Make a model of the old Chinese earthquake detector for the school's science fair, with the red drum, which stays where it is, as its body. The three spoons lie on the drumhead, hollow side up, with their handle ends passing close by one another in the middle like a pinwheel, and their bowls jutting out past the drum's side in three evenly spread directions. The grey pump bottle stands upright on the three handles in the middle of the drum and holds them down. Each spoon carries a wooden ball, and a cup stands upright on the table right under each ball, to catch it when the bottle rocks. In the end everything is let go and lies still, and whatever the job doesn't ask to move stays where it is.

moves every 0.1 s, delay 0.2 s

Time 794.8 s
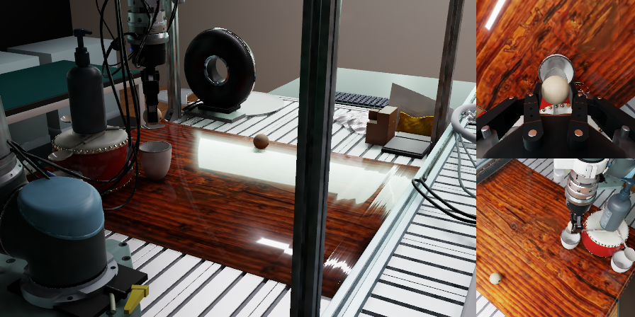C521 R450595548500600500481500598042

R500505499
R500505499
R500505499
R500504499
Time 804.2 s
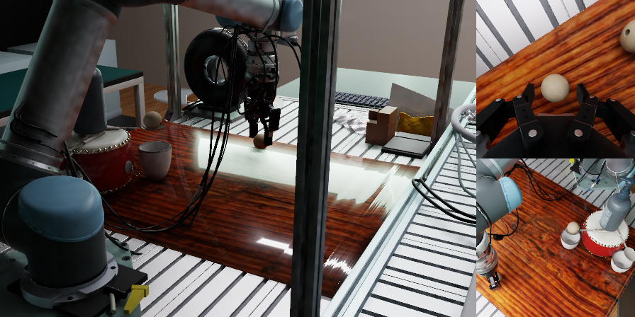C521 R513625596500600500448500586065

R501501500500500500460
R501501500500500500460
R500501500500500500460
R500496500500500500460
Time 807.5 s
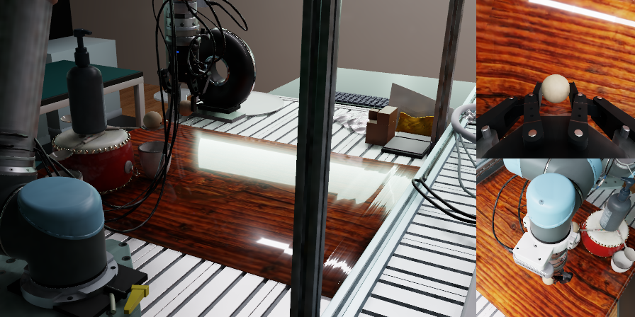C521 R456601593500600500402500521042

R391479448500464500490
R379477430500458500490
R412484445500468500490
R411485437499466500490
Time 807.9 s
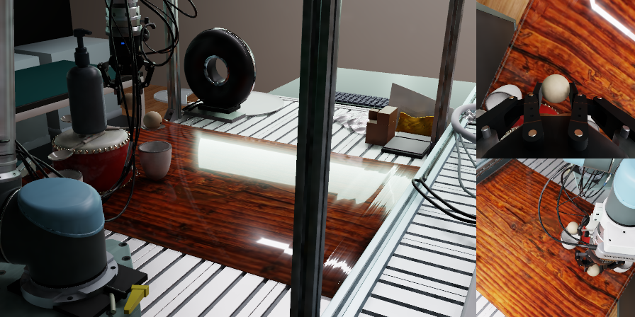C521 R424595581500600500401500487042

R428488444499471500490
R448492458499479500490
R467495472500486500490
R483497484500492500490
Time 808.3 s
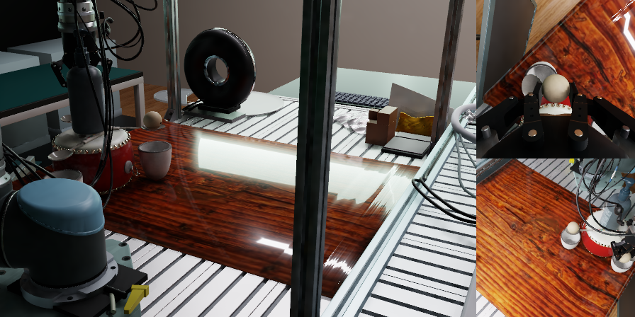C521 R403591568500600500408500461042

R492499492500496500490
R496499496
R498500498
hold
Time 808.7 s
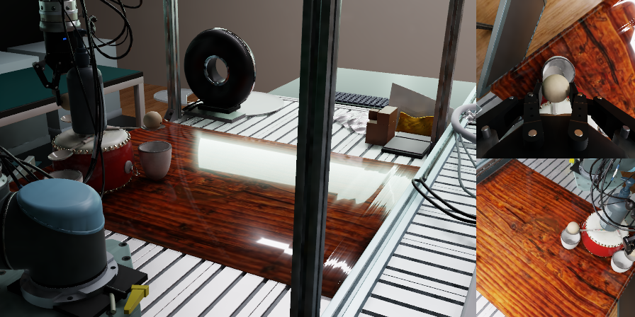C521 R399590564500600500411500455042

hold
hold
hold
hold
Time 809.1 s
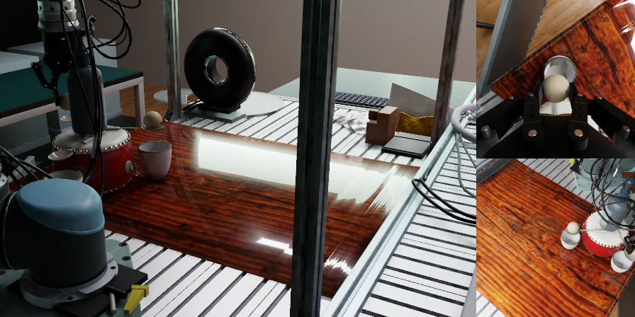C521 R399590564500600500411500455042

R501502501
R500504501
R500506501
R500507501
R500508501
R500507501
R500507501
R500506501
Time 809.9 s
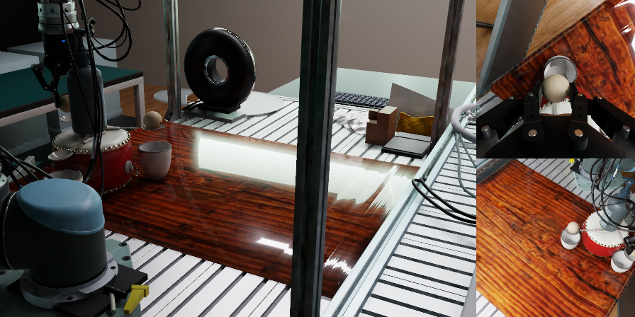C521 R398592564500600500411500455042

R500506501
R500506501
R500505501
R500505501
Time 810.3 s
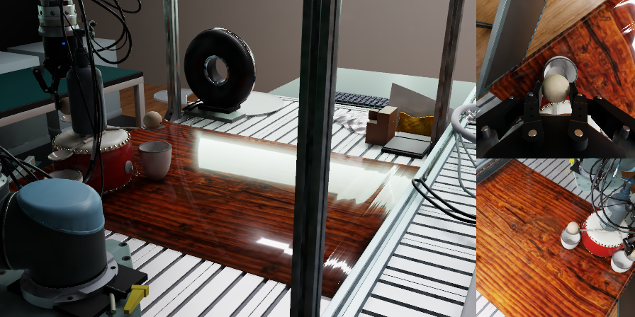C521 R398593564500600500411500455042

R500505501
R500505501
R500505501
R500505501
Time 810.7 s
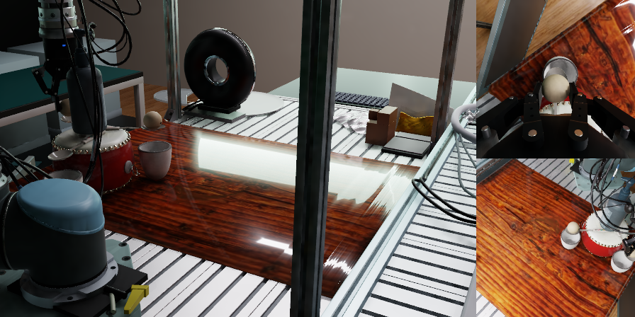C521 R398594564500600500411500455042

R500505501
R500505501
R500505501
R500504501
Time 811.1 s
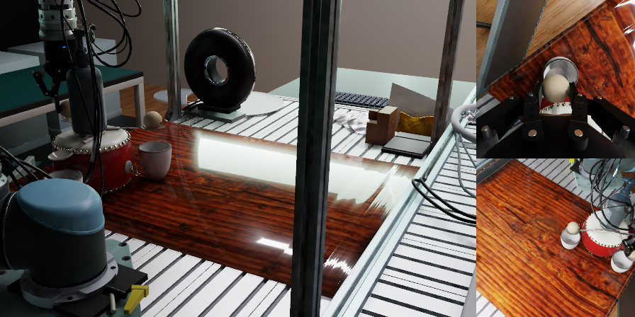C521 R398595564500600500411500455042

R500503501
R500502501
R500502501
hold
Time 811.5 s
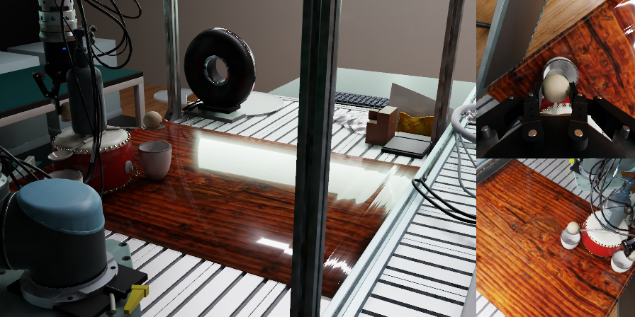C521 R398596564500600500411500455042

hold
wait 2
R500499500500500500515
R500499500500500500515
R500499500500500500515
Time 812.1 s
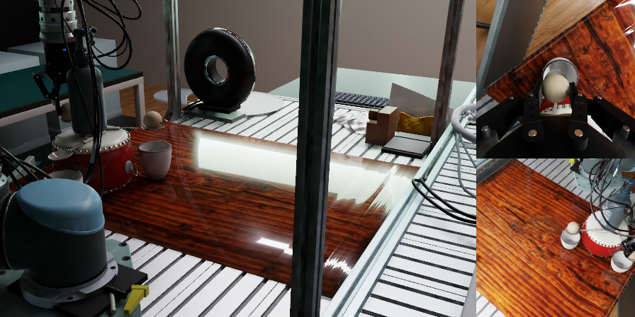C521 R398596564500600500411500455042

R500499500500500500515
R500499500500500500514
hold
R500494500
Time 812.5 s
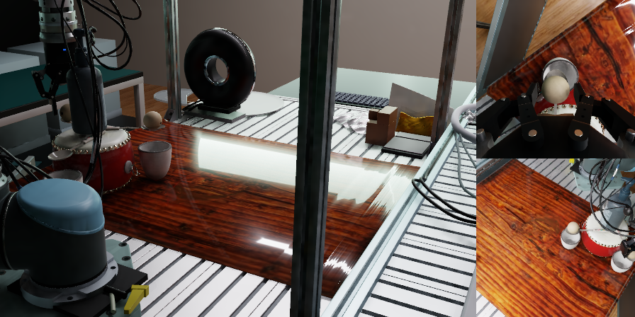C521 R398596564500600500411500455057

R500491500
R500481500
R500472500
R516461502500509500508
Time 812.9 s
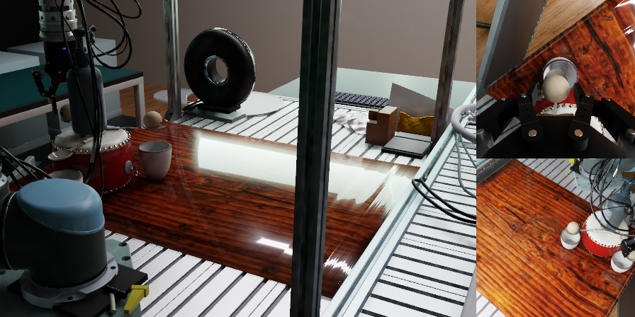C521 R398595564500600500411500455056

R531453505500517500508
R531461504500516500508
R524472503500513500508
R515483502500508500500
